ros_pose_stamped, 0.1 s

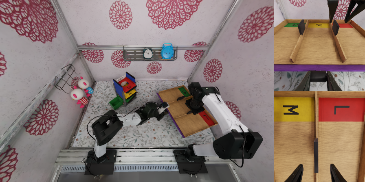R 259 -344 190, 8 -26 -96, -95 -31 1, 50. L 273 -165 147, 28 -89 -34, -95 -30 0, 31. Camera -61 61 800, 64 0 -77, -1 -100 0
right_pose: {position: {x: 0.2594, y: -0.3440, z: 0.1895}, orientation: {x: 0.803, y: -0.580, z: 0.108, w: 0.084}}
right_gripper: {position: 0.0501}
left_pose: {position: {x: 0.2732, y: -0.1655, z: 0.1474}, orientation: {x: 0.662, y: -0.484, z: 0.462, w: 0.338}}
left_gripper: {position: 0.0311}

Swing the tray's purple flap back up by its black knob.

right_pose: {position: {x: 0.2595, y: -0.3440, z: 0.1895}, orientation: {x: 0.803, y: -0.580, z: 0.108, w: 0.084}}
right_gripper: {position: 0.0500}
left_pose: {position: {x: 0.2783, y: -0.1796, z: 0.1588}, orientation: {x: 0.661, y: -0.484, z: 0.463, w: 0.339}}
left_gripper: {position: 0.0250}
